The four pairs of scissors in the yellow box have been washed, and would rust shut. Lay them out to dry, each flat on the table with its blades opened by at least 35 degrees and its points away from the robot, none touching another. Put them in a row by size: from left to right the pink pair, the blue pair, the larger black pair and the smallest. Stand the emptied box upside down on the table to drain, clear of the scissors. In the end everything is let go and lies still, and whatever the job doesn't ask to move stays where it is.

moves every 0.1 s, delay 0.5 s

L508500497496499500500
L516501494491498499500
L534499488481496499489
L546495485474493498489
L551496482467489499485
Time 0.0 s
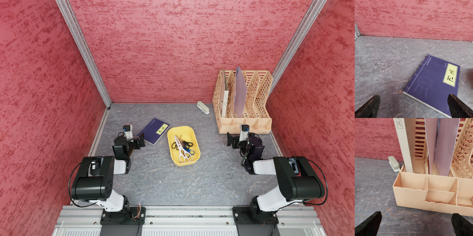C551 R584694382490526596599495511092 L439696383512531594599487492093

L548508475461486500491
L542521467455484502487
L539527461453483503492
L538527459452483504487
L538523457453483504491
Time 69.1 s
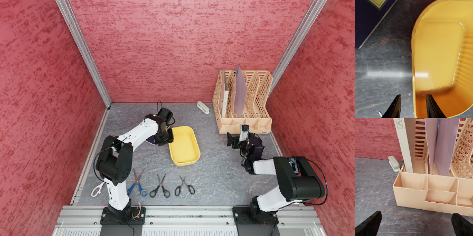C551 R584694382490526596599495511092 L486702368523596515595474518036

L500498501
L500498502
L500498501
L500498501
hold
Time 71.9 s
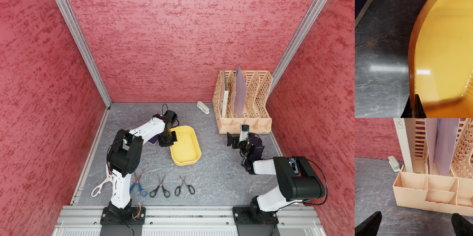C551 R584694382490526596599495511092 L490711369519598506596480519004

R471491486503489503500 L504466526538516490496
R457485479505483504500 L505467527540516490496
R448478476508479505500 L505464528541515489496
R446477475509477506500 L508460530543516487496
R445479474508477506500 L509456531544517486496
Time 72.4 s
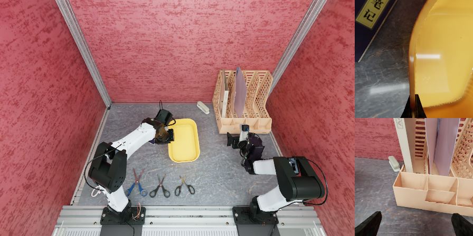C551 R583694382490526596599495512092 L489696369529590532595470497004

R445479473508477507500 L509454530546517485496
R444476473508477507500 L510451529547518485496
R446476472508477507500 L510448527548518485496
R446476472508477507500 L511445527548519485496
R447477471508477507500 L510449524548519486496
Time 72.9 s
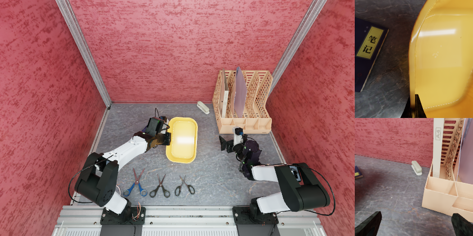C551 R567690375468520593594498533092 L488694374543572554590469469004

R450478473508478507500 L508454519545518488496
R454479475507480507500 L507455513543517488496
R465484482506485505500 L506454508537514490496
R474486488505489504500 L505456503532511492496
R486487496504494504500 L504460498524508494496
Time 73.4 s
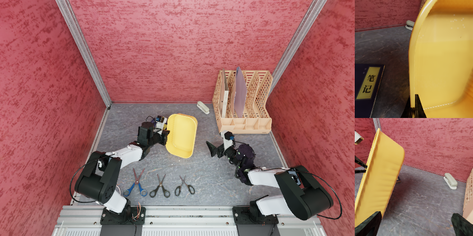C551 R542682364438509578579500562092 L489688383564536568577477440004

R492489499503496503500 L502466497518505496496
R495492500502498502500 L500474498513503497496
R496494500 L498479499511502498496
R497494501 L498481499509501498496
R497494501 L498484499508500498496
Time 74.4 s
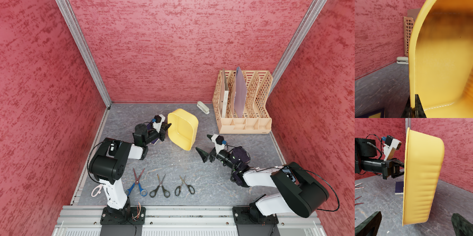C551 R529677357424500565565499576092 L491678386577503563563496423004

L499502500
hold
hold
R496501504
R493501508499499501500
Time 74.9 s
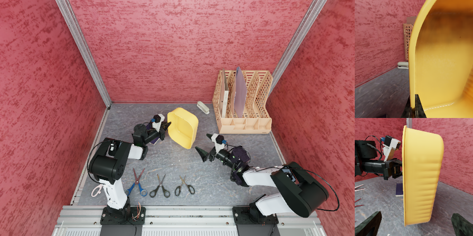C551 R528676357423499564564499577092 L491675386578499563563498422004

R486502517
R481502523499499502500
R476502527499498502500
R476502528499499503500
R481500522
R487500515
R494500508500500501480
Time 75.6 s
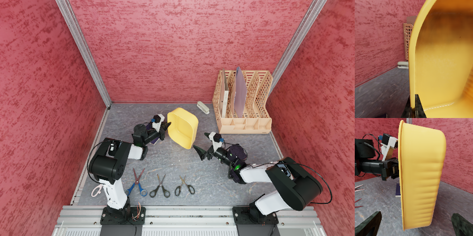C551 R525677360423500563563500577092 L491676386578499563563498422004

R498500506500500501480
R499501503499501500467
R500501503499501500477
R501501502500501500486
R501501501500501500486
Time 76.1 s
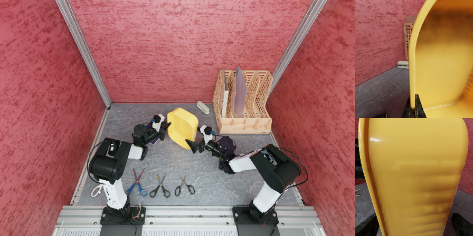C551 R516678369421499561561503579088 L491676386578500563563498422004

R501501501500501500486
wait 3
L501499500500500500516
L501499500500500500516
L501499500500500500513
hold
R501497500
R501498500
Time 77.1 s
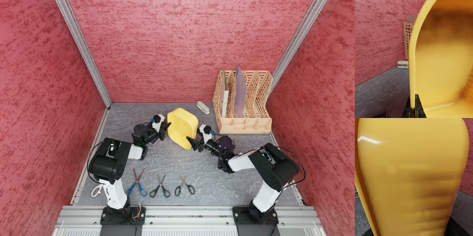C551 R515678370421498561561503579065 L491676386578500563563498422006

R501498500 L497500497500500500505
R501498500 L493500494500500500505
R501498500 L483501485499500500511
R501498500 L474502479499500500508
R502499501503500497490 L466502472
R503500502505500494490 L465500467
R506503504511501486490 L468500466501503500500
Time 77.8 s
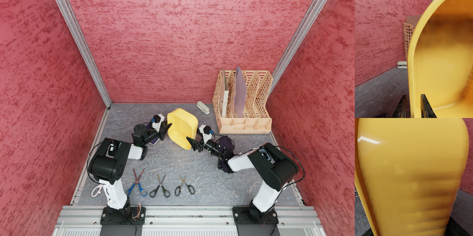C551 R515679370421499561561503579065 L491676386578500563563498422022

R508505505516501480490 L473500467501504500500
R512505508522501474490 L483501475501505500500
R514503509526502471490 L490503481500505500500
R514502510528501469490 L497504488499505500500
R513502510529501467490 L500504492498504500500
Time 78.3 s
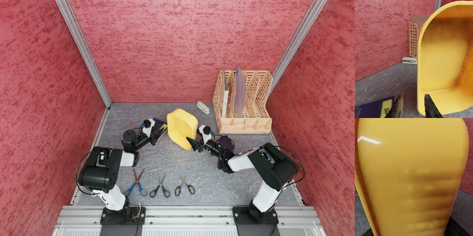C551 R515680370421500561561500579065 L478675377575500567567497425031

R514502511529501467490 L501504495499503500500
R515502512530502467490 L501505496498502500500
R515501513530502467490 L501506497
R515500513530502467490 L500506497
R514501512530502466490 L500506498
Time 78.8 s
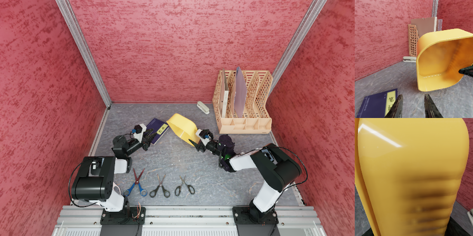C551 R519684372423510563556464574065 L471674370576499565565499424031

R513503511529502466490 L500505498
R513510511528502467490 L500504499
R513519510526502469490 L500503500
R510532507523502471490 L500503500
R508541504521502474490 L500502501
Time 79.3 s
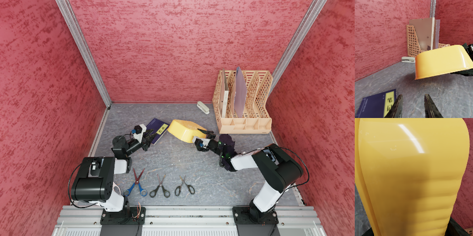C551 R523688375429518569534424555065 L471674369577499564564499423031

R506534502517501481490 L500502501
R503522502515500488490
R500509502513499495490
R500509501509500498490
R500508500506500499490
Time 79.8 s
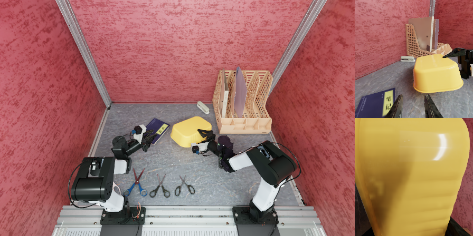C551 R527695378438522575502404529065 L471675369577499564564498423031

R500508499504500500490
R500506499
R500505499
R500504499
R500504499
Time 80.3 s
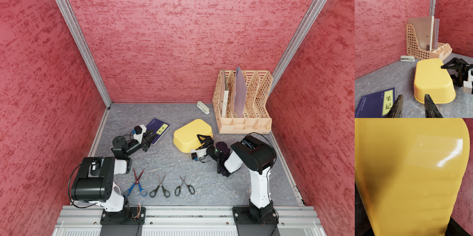C551 R528706379441521578488402517065 L471675369577500564564498423031

R500504499
R500504499
R500504499
R500503499
R500503499
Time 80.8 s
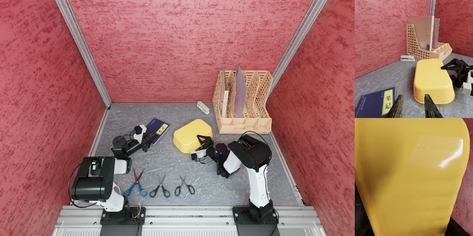C551 R528707379442519579489402515065 L471675369577500564564497423031

R500503499
R500503499
R500503499
R500502499
R500502499
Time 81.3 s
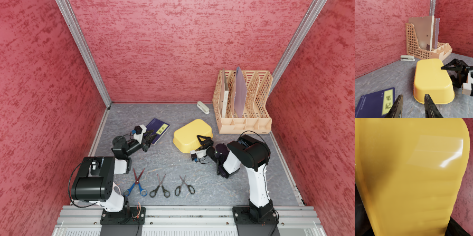C551 R528707379441518579489402514065 L471675369577500564564497423031

R500502499
R500502499
R500502499
R500502499
R500502499
R500502499
R500502499
R500502499
R500502499
R500502499
R500502499
R499500500496500498514
R499498502494500496512
R498498503490500493526
R497489506490500493516
R499492505489500493509
R501501502487500492500
R505505496486501491500
R508504493486501491500
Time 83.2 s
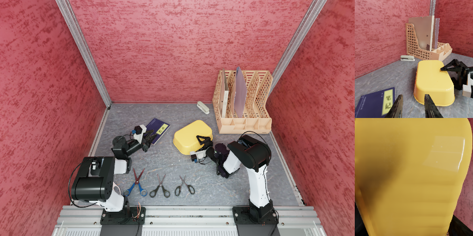C551 R528710378442524578485403519080 L471675369577500564564497423031

R511499488489501493500
R514498485492501494500
R517495481495501496500
R521493477498501498500
R520482477
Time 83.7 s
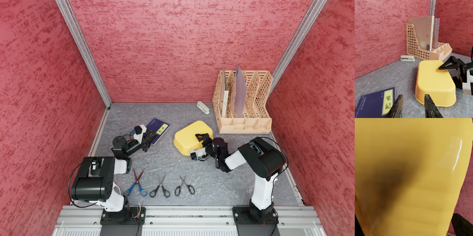C551 R528710377445544572474410535092 L471675369577500564564497423031

R518472480
R514464488
R512464492
R509477493
R507486495497501500500
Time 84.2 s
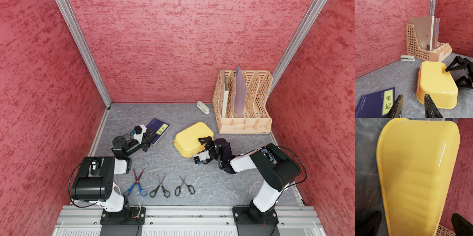C551 R533711369448553567468415542092 L471675369577500564564497423031

R505492498
R503493501
R501489504
R500487506502501503500
R500485506503500503500
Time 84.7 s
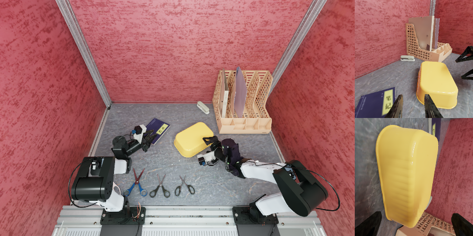C551 R537699364448550569469414540092 L471675369577500564564497423031

R499484507503500504500
R499485506503500504500
R498488505503500503500
R498494502
R499498501
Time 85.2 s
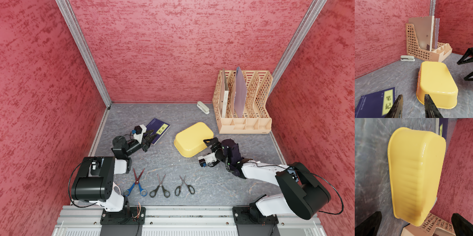C551 R538701362450555567467416544092 L471675369577500564564497423031

R499498501
R499498501
R499498501
R499498501
hold
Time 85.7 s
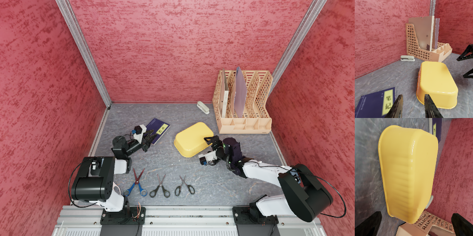C551 R538698364449552568469415542092 L471675369577500564564497423031

hold
hold
hold
hold
hold
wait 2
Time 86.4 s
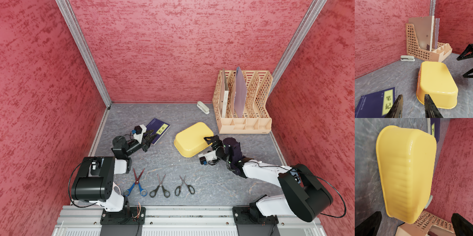C551 R538697364448551569470414541092 L471675369577500564564497423031

hold
hold
hold
hold
hold
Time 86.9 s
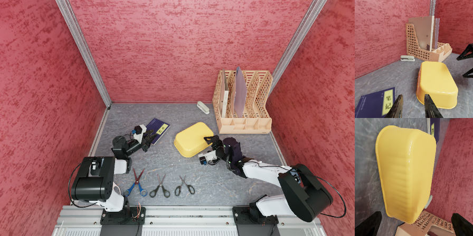C551 R538697364448551569470414541092 L471675369577500564564497423031

hold
hold
hold
hold
hold
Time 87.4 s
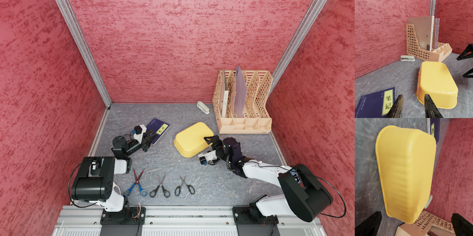C551 R538697364448551569470414541092 L471675369577500564564497423031

done
